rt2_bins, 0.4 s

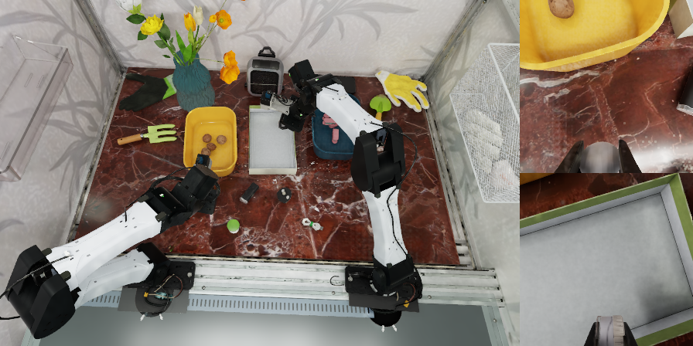R 462 -32 75, 17 39 -91, 96 -27 6, 16. L 212 189 84, 55 -9 -83, -16 -99 0, 26. Camera -130 27 891, 45 1 -89, 3 -100 1

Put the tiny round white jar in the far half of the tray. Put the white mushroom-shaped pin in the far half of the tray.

0 157 141 124 138 131 92 255 128 128 128 128 128 128 255
